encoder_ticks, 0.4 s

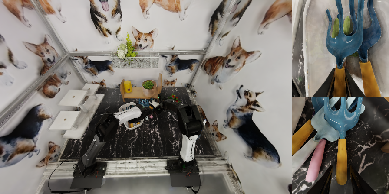R joints 12 114 74 -26 -15 -30, 426 -160 28, 31 32 -90, 71 -70 0, 42. L joints -48 136 107 -76 -32 -68, 330 69 34, 25 53 -81, 33 -83 -45, 20. Camera -50 -55 790, 65 -2 -76, -3 -100 0
2183,3343,2885,1756,1877,1706,42,1500,3595,3264,1182,1680,1273,20

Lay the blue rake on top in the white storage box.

2187,3371,2889,1767,1892,1705,0,1502,3595,3261,1193,1681,1269,34
